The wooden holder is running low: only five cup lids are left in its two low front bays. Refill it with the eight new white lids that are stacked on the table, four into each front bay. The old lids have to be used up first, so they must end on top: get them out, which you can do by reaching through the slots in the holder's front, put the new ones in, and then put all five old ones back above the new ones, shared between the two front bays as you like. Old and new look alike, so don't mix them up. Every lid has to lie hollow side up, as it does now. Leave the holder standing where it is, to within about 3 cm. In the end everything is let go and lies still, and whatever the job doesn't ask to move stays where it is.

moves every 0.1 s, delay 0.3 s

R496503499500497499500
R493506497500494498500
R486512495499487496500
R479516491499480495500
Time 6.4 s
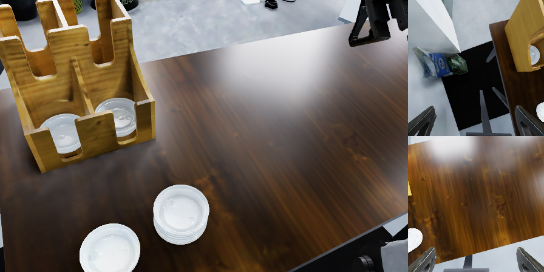C548 R569563355491588547598500519093 L393562320488587547598502521093

R475517490500475493500
R475517490501473493500
R475516491501472493500
R476516492501472493500
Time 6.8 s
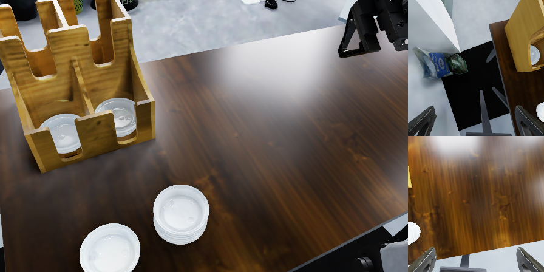C548 R565568354489589543595497530093 L393562320488587547598502521093

R475515492501472493500
R475515491501471494500
R477515491501471494500
R478515490500471494500
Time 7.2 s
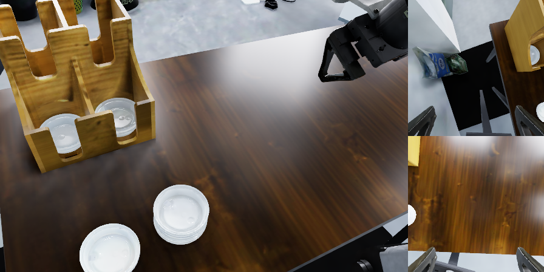C548 R558574351485591539583491554093 L393562320488587547598502521093

R477514490500471494500
R476515490499470494500
R477516490499471494500
R477518490498471494500
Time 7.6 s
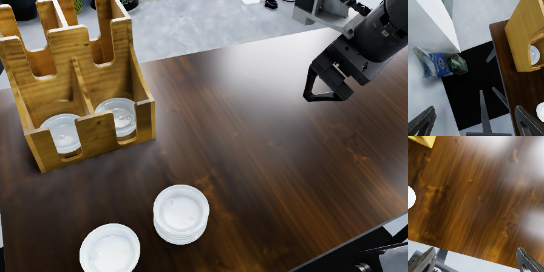C548 R552579350482592534565485575093 L393562320488587547598502521093

R478519489497471494500
R478519489497471493500
R479519489497471493500
R479519489497471493500
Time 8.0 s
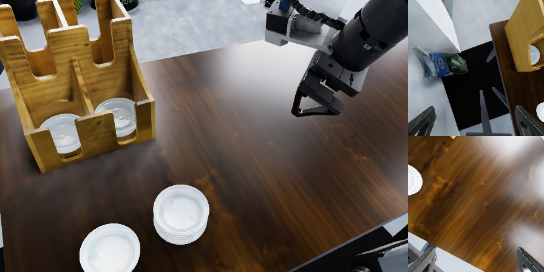C548 R545583347479594529541481589093 L393562320488587547598502521093

R481519489497471493500
R481520488497471493500
R482520487497471492500
R482520487496471492500
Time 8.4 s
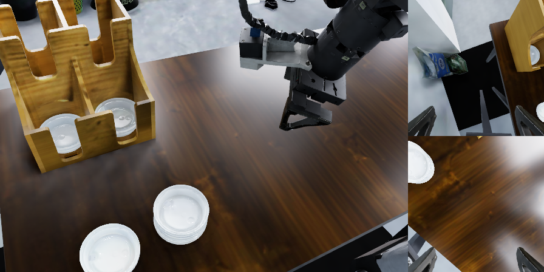C548 R539588346479595522514481597093 L393562320488587547598502521093

R483520488497471491500
R483520488497471491500
R483519487497471491500
R484520487497472491500
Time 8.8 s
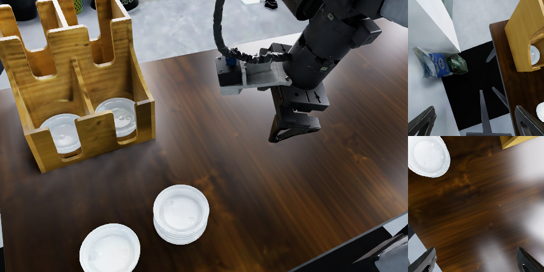C548 R533592344480597516489482598093 L393562320488587547598502521093

R484520487497472491500
R484520487497472491500
R483520487497472491500
R483520487497472491500
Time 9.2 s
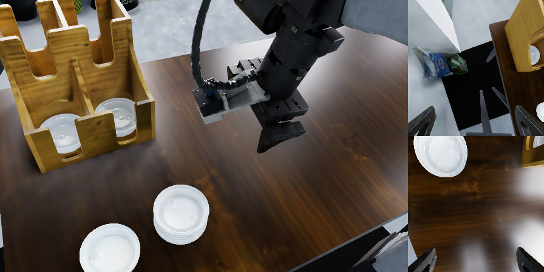C548 R525598341484598509458485589093 L393562320488587547598502521093

R482519487497472491500
R481518488498472491500
R481517489498474492500
R482517489498476493500
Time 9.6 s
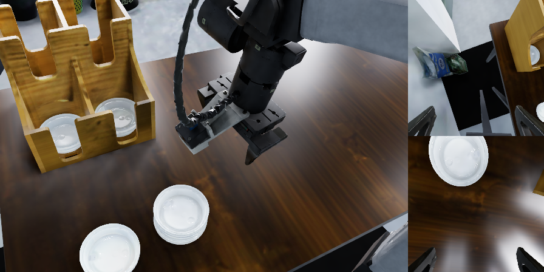C548 R519605338490599504434490575093 L393562320488587547598502521093

R486517489498480494500
R490517490498484495500
R494513491498489496500
R498513491498492496500
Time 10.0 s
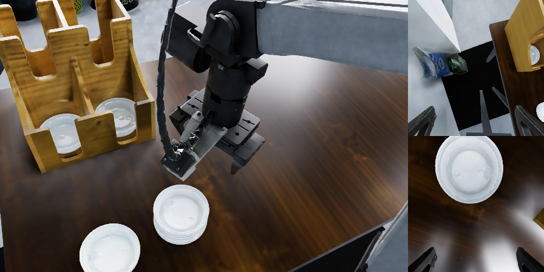C548 R512611336496600501418496557093 L393562320488587547598502521093

R501514490498494495500
R503515488497495495500
R505514488496496495500
R506514489496497495500
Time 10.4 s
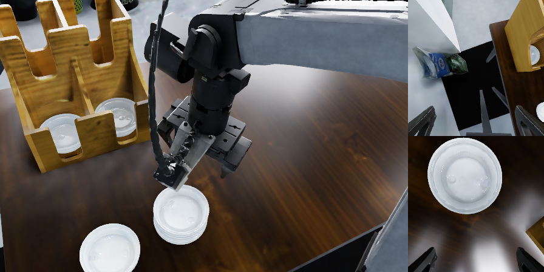C548 R508614335496600503412495548093 L393562320488587547598502521093

R505514489496498495500
R506514488496498495500
R506512488496498495500
R507511489496499495500
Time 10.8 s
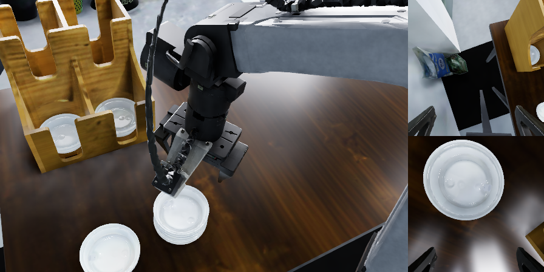C548 R507616334496600503412495547093 L393562320488587547598502521093

R507508490496499495500
R507508490496499495500
R508508490496499495500
R508507490496499495500
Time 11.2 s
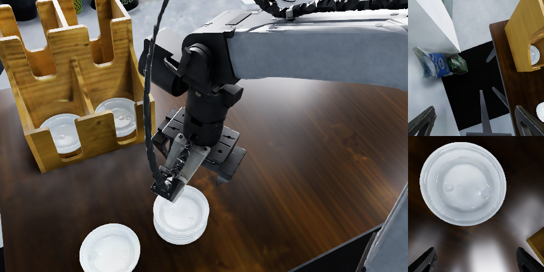C548 R506618334496600503411495546093 L393562320488587547598502521093

R508507489496499494500
R508507489496499494500
R508507489496499494500
R509506490496499495500
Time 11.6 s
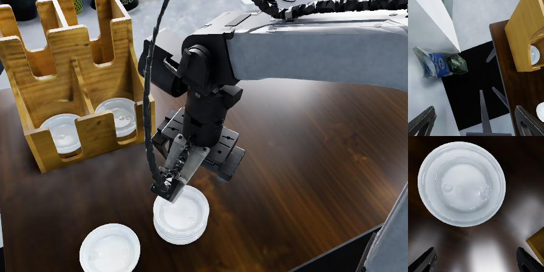C548 R506619334496600503411495546093 L393562320488587547598502521093

R509506490496500495500
R509506490496500495500
R509506490496500495500
R509506490496500495500
R509506490496500495500
R508505491496499495500
R507503493496500496500
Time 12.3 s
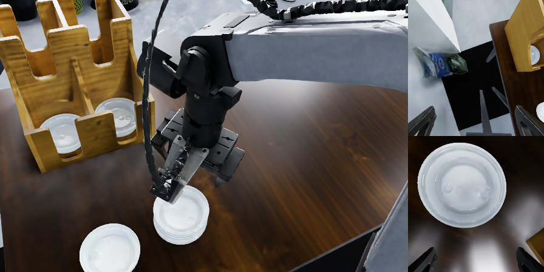C548 R506619334496600504411495545093 L393562320488587547598502521093

R505502495497500497500
R503501496
R503500497
R502500497
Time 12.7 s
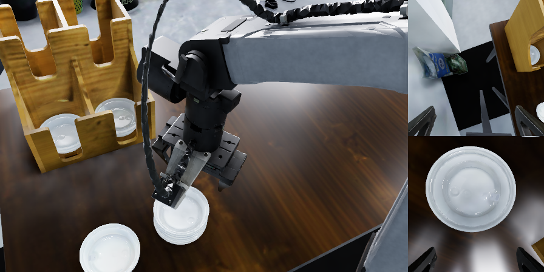C548 R507620332499600502411498545093 L393562320488587547598502521093

R502500497
R502500497
R502500498
R502500498
R502500497
R502500497
R501506496
R501511495
R499520493
R496525493
R493523492
R491519491
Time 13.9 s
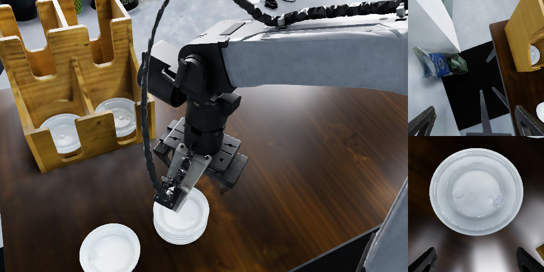C548 R508621331501600501411500545093 L393562320488587547598502521093

R489511491
R488506490
R489503489
R491502488
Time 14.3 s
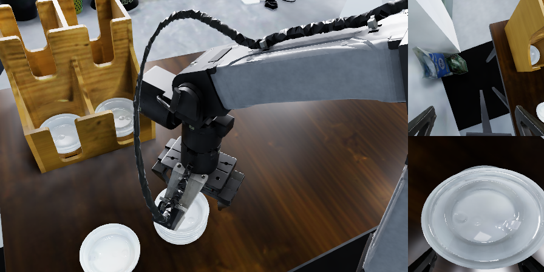C548 R508629327503600499410503544093 L393562320488587547598502521093

R495501491
R495501492
R496500493
R495500491
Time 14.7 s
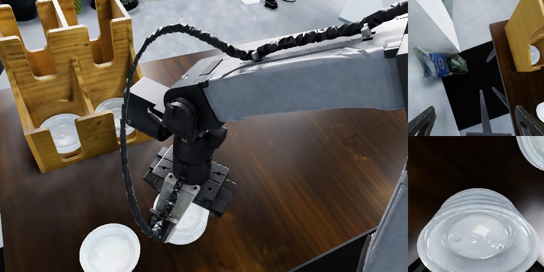C548 R505630324501600500410501544093 L393562320488587547598502521093

R496500493
R496500493
R496500493
R497500494
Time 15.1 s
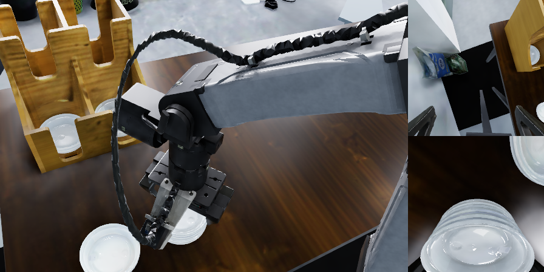C548 R503630321501600500410501544093 L393562320488587547598502521093

R498500496
R499500498
hold
hold
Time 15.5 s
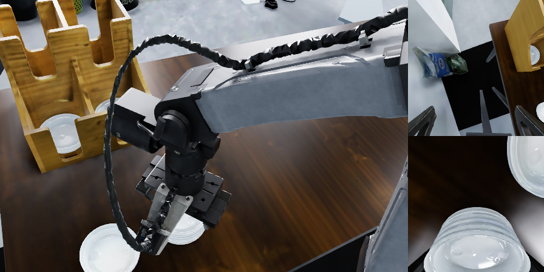C548 R503630320501600500410501545093 L393562320488587547598502521093

R499500499500500500495
R499500499500500500495
R499500499500500500494
R499500500500500500494
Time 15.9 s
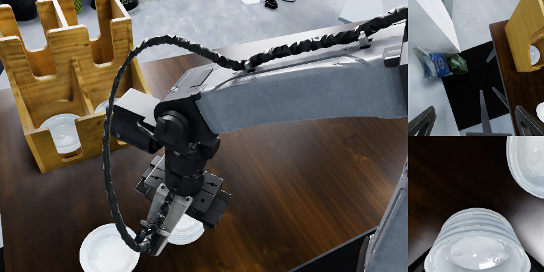C548 R503630319501600500411501545093 L393562320488587547598502521093

R500500500500499500495
R500500500500499500495
R500495500500499500507
R500490500
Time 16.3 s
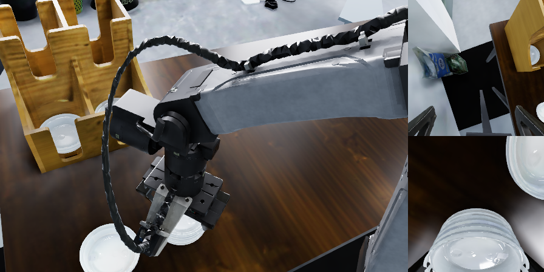C548 R502630319501600500411501545089 L393562320488587547598502521093

R500480500
R500471501
R499469510500502502500
R501472518500504502500
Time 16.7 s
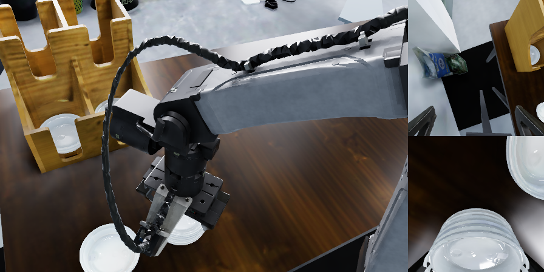C548 R503630319502600500411502545089 L393562320488587547598502521093

R506480530500508501500
R508485540500511501500
R508491540500510501500
R507496541499509500500
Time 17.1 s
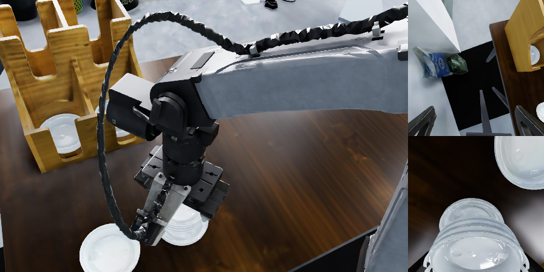C548 R502624322502600500412501548089 L393562320488587547598502521093

R507497541499509499500
R507496545499510500500
R507495546499510500500
R508495545499510500500
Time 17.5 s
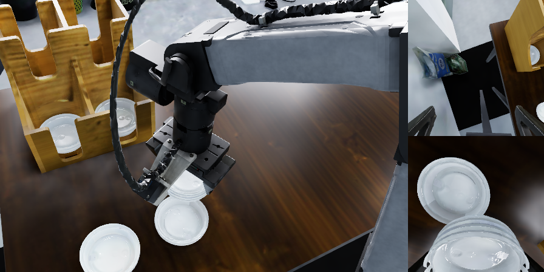C548 R504622335501600500419500559089 L393562320488587547598502521093

R508496541499509500500
R508501538499509500500
R508505534499508500500
R506505524499506500500
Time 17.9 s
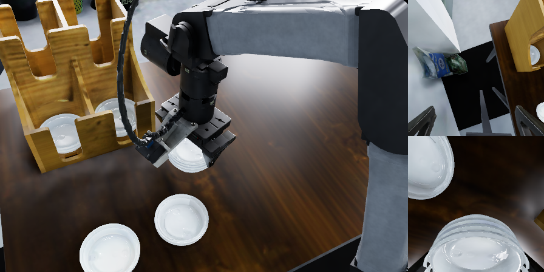C548 R506622350500600501428500570089 L393562320488587547598502521093

R505510515499503500500
R502512510
R501515510500502501500
R502515510
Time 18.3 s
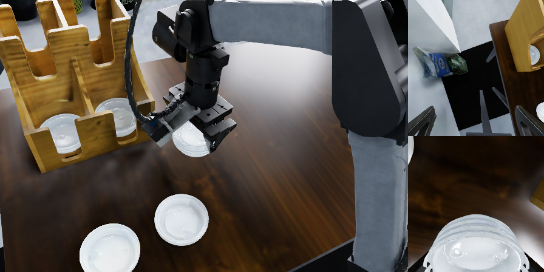C548 R508625359501600500434501575089 L393562320488587547598502521093

R503515507
R503513506
R502512505
R502511505
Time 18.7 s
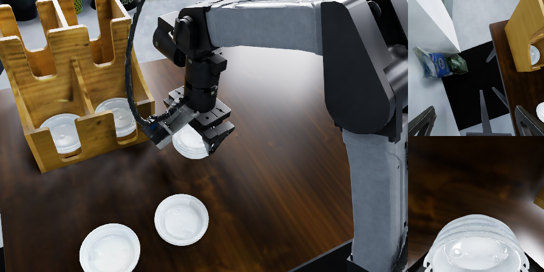C548 R508628360501600500435501576089 L393562320488587547598502521093

R502511505
R502511504
R503509504
R503507504
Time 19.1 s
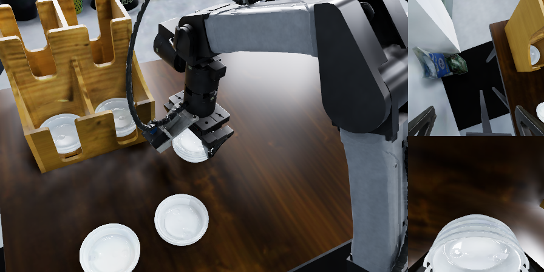C548 R508632360501600500435501576089 L393562320488587547598502521093

R503504504
R503503504499501500514
R503504504499501500505
R503504504
